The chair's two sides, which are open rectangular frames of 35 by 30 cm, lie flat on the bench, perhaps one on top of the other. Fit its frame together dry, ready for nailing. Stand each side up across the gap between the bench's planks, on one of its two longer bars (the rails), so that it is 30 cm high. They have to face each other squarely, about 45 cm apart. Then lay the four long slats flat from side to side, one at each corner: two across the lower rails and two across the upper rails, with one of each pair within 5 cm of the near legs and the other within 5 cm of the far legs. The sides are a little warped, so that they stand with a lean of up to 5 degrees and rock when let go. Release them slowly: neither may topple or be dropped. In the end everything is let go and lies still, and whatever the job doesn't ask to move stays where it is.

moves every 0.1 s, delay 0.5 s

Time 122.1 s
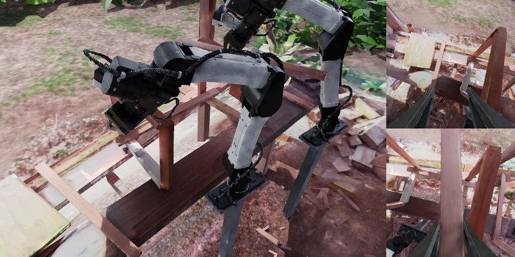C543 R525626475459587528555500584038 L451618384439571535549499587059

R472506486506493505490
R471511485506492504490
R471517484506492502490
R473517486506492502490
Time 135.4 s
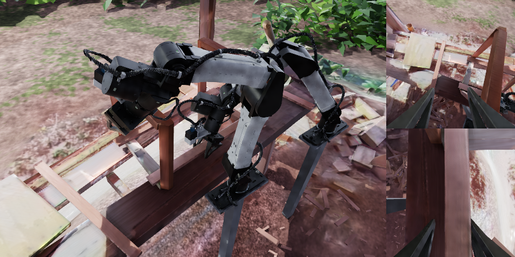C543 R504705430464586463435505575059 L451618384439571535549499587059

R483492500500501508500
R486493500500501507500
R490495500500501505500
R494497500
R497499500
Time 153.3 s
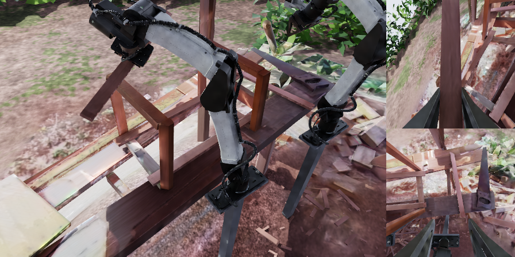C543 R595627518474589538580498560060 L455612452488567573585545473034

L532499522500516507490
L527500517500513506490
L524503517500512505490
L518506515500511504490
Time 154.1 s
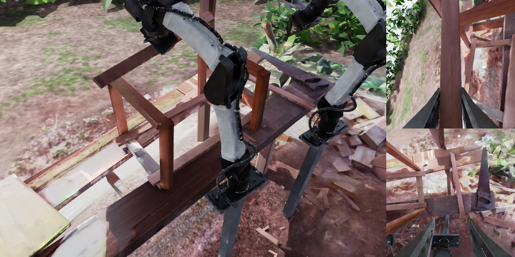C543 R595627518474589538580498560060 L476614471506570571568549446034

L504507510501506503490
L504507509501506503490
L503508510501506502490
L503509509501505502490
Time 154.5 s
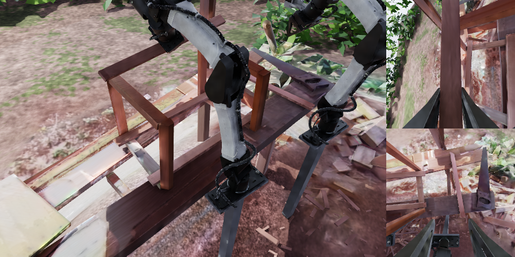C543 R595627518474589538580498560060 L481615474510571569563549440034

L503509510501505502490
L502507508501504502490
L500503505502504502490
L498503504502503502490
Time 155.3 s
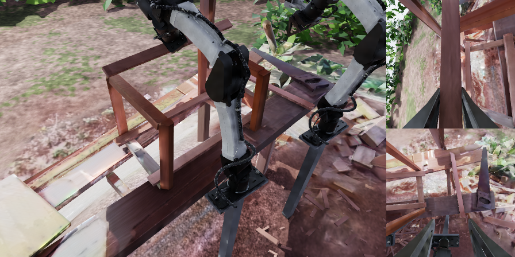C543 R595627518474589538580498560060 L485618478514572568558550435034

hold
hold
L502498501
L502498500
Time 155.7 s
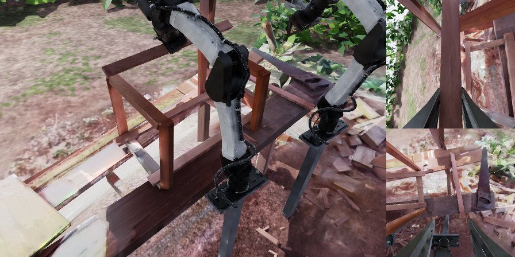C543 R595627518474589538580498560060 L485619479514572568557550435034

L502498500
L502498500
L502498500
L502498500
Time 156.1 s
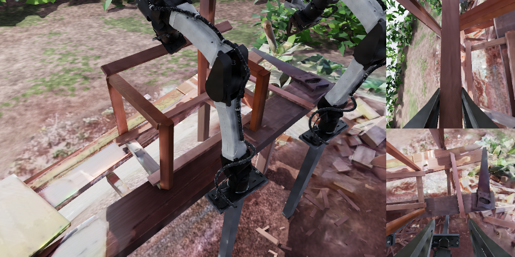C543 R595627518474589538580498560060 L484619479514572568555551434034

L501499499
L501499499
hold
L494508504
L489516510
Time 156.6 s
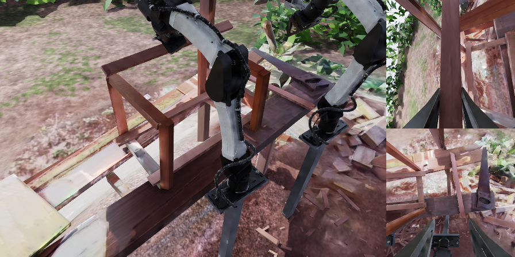C543 R595627518474589538580498560060 L484619480515572568555551434034

L484522514
L481523516
L481521515
L484519512
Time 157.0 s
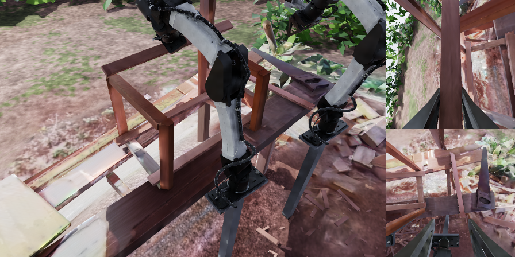C543 R595627518474589538580498560060 L485619480515571568555551434034

L486515509
L488513507
L488512507
L490511505
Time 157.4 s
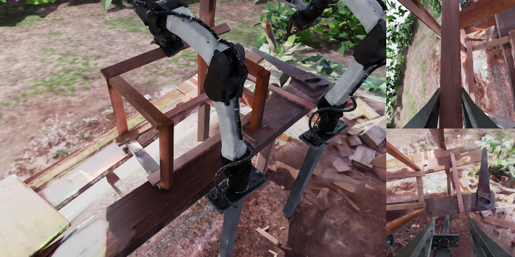C543 R595627518474589538580498560060 L482623482516571568555551434034

L491512504
L492513503
L492514503
L493512503
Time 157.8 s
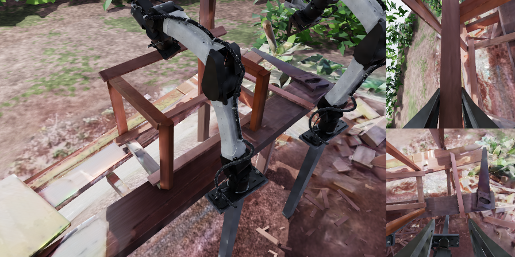C543 R595627518474589538580498560060 L479628485515571569555552434034

L493508503
L494506502
L494505501
L495506501
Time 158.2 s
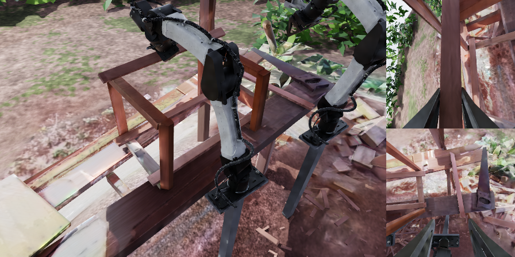C543 R595627518474589538580498560060 L478630486516571569555551434034

L495505501
L495506500
L496505500
L497504500
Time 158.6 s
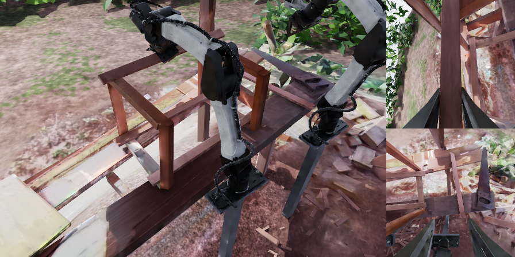C543 R595627518474589538580498560060 L477632487515571569555552434034

L498503501
L499501500
hold
hold
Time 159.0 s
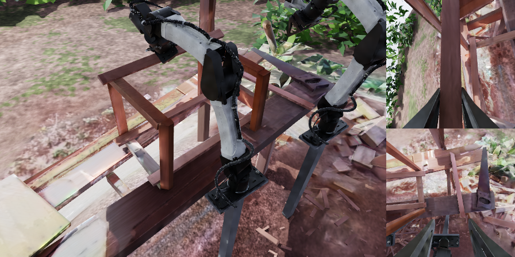C543 R595627518474589538580498560060 L477632487515571569555552434034

hold
L500500500500500500527
L500500500500500500527
L500500500500500500523
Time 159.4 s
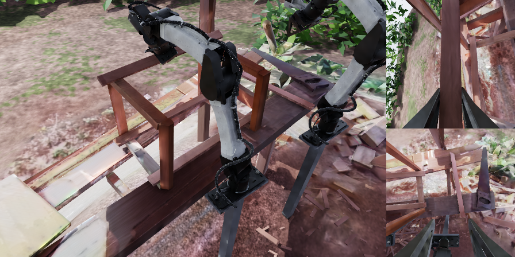C543 R595627518474589538580498560060 L476633487515571569555551434034

hold
hold
hold
hold
hold
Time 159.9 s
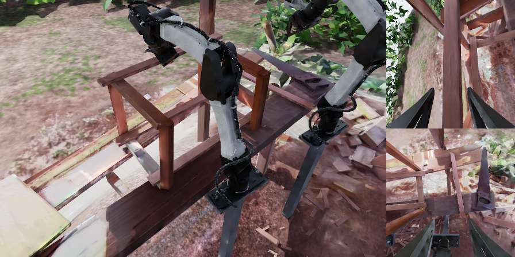C543 R595627518474589538580498560060 L476633487515571569555552434059

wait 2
R499513507501499501500 L499494493
R499527513502498503500 L498487486
R499526513503498503500 L498486486
R496521515507496506500 L499480480
R492516518511494509500 L502479475499500498500
R492522519512494510500 L502476470
R491525521511494510500 L501477465499497496500
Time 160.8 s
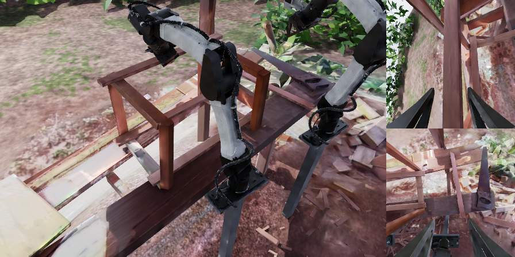C543 R596630519475589537581498559060 L476632487515571569555552435060

R489524524513493510500 L502477462500494495500
R489522525514493510500 L503480461500492494500
R489522525514493510500 L505477461501490495500
R490521525515493511500 L508474461502488495500
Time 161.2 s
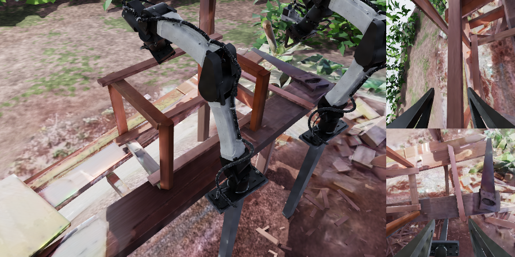C543 R597643523474590536580500559060 L472626481512570570555554437060

R490521526515493511500 L510475462503486494500
R490524525514493510500 L509482465502484492500
R489525526514492510500 L507487468502483491500
R489527526513492510500 L505489471502483491500
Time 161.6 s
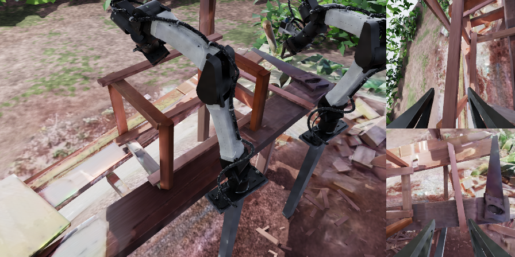C543 R597656527470588537579501561060 L468623473510570571561552440060

R490528525513493510500 L502489471503482491500
R490527525513493510500 L500487471504481492500
R490520523513493509500 L501487475505482494500
R491519523514493509500 L500487473505480494500
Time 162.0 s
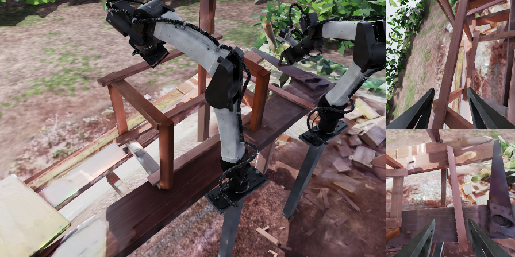C543 R597670532462582543577502564060 L466617460501568573571551451060

R491520522514493509500 L499487470505478494500
R491511517512494507500 L496487466506476493500
R491500513510494506500 L495488464506474493500
R491487511510495505500 L495490465506474493500
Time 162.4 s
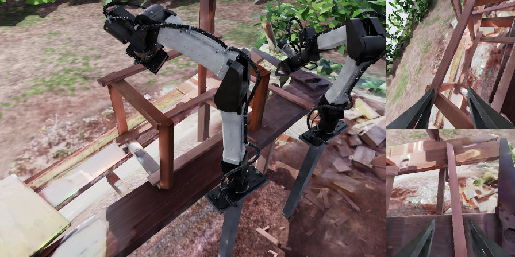C543 R597684537456578546575503566060 L465617451494568573583544465060

R492487508508496504500 L496490465505474493500
R494492503505496503500 L495491465505474493500
R494494501503496503500 L495492463505473493500
R495496500502497503500 L495494462504473493500
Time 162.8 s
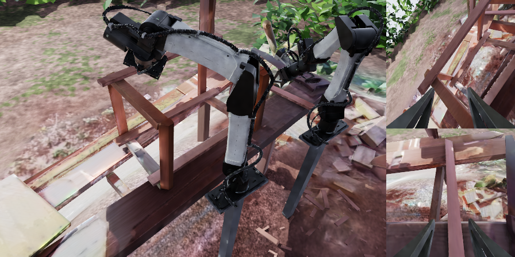C543 R597694540452574548574504568060 L463616442485567573590539483060

R497498499 L495494461504473493500
L495495461503473493500
L495497460503472493500
L495498459503472493500
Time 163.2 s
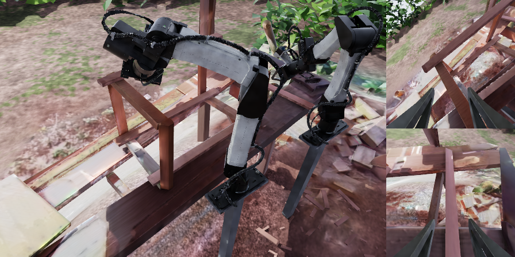C543 R596692543450569552572500569060 L459615429471566570595530512060

L495497458503472493500
L495497457502472493500
L496497457502472493500
L497497460502473493500
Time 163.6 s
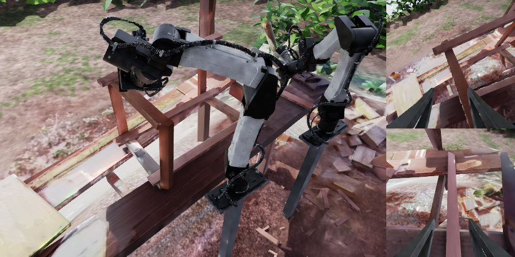C543 R595691543447567552570501571060 L457615417460565564591520537060

L499497464501476494500
L499496470501479495500
L501495480500485497500
L501495482499487497500
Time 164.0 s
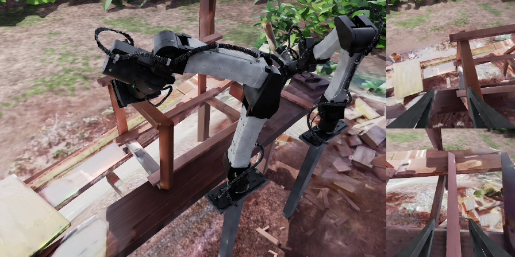C543 R595691543447567552570501571060 L454615406451566556581511557060

L500495483499488498500
L500495482499488498500
L500497484499489497500
L500498485499490497500
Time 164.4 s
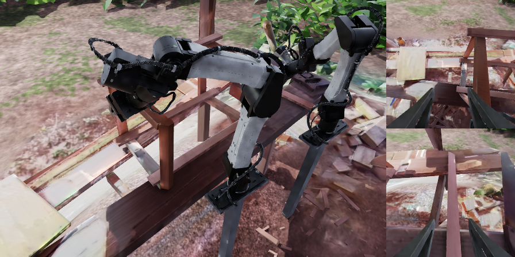C543 R595691543447567552570501571060 L452616394444569546566503575060

L500498485499490497500
L501498485499490497500
L501498487499491497500
L502497490498492498500
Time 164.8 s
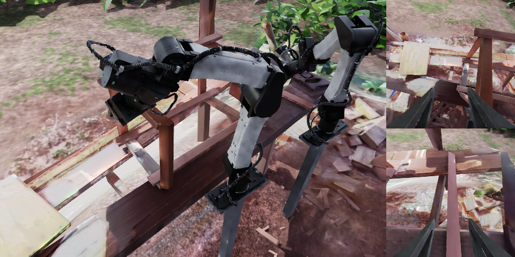C543 R595691543447567552570501571060 L452616390441569542559501581060

L503497493498494498500
L503497494498495498500
L503497495498495499500
L503497495498495499500
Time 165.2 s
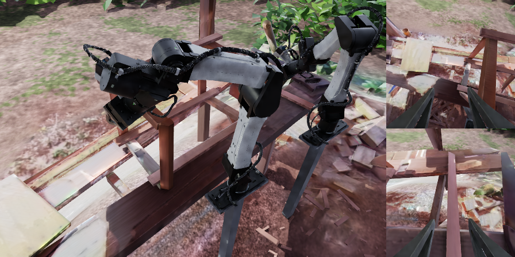C543 R595691543447567552570501571060 L451616387440570540554499584060

L503498496498496499500
L503498497
L503497499
L502498500
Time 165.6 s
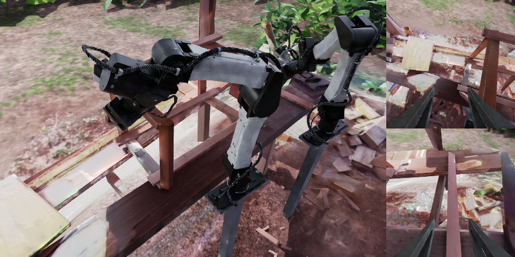C543 R595691543447567552570501571060 L451616386440570538552498585060

L502497501
L502497501
L502497501
L501497502
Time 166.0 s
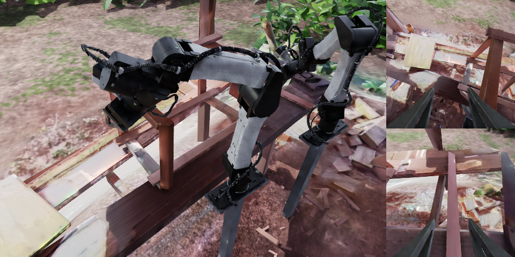C543 R595691543447567552570501571060 L451616385439571535549499587060

L501498501
L501498501
hold
hold
hold
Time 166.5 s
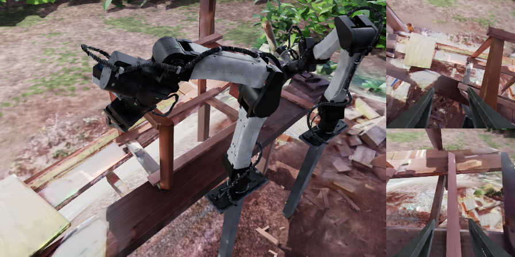C543 R595691543447567552570501571060 L451616384440572534549499587060

R492509509499500498500
R484519517497500497500
R480523524497500496500
R478520529
R480513530503501499500
R483511527504502499500
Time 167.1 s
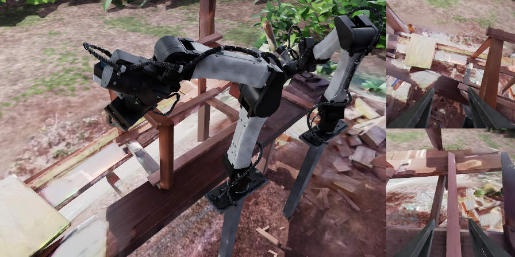C543 R595691543447567552570501571060 L451615384439571534549500587060

R485508524504502500500
R488506520504501500500
R491505517504501501500
R492504514504501501500
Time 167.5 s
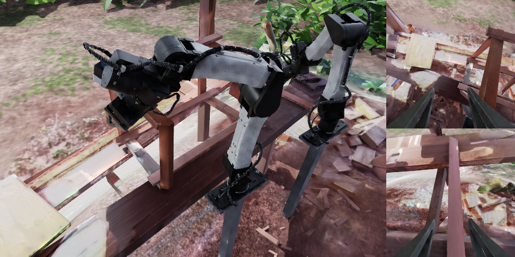C543 R592701545449573546570504572060 L451615384439571534549500587060

R492503513504500501500
R492503512504500501500
R492503511504500501500
R492504510504500501500
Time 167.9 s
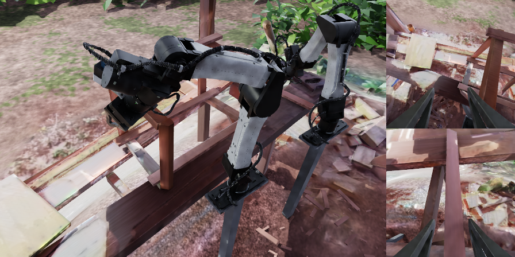C543 R589707549451574546570503571060 L451615384439571534549500587060

R492503509504500501500
R492501508503500501500
R492499507
R492499506
